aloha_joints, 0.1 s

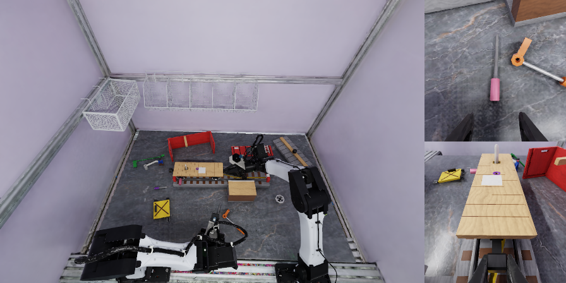R joints 17 127 83 -14 -63 -55, 414 -24 74, -2 92 -38, 100 2 0, 20. L joints -84 88 39 -24 -41 -66, 137 42 47, 67 -15 -73, -21 -98 0, 47. Camera -51 50 859, 64 1 -77, 3 -100 1
[-1.470, 1.534, 0.682, -0.426, -0.715, -1.144, 0.51, 0.291, 2.218, 1.445, -0.240, -1.106, -0.961, 0.22]

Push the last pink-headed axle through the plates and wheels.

[-1.390, 1.564, 0.630, -0.209, -0.666, -1.001, 0.52, 0.291, 2.218, 1.445, -0.240, -1.106, -0.961, 0.00]
